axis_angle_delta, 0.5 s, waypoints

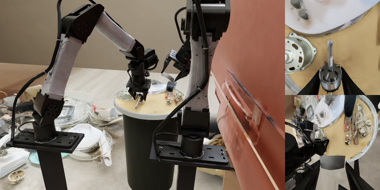R 323 -151 152, 27 48 -84, 0 -87 -50, 59. L 361 -19 22, 31 -3 -95, -8 -100 0, 42. Camera -515 -166 404, 91 14 -38, 15 -99 0

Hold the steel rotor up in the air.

right position: -0.1 0.0 0.0; rotation: 0.63 -0.67 0.40 0.3; gripper: 1.8
left position: -0.3 0.4 4.6; rotation: 0.55 0.21 0.81 0.6; gripper: 0.0
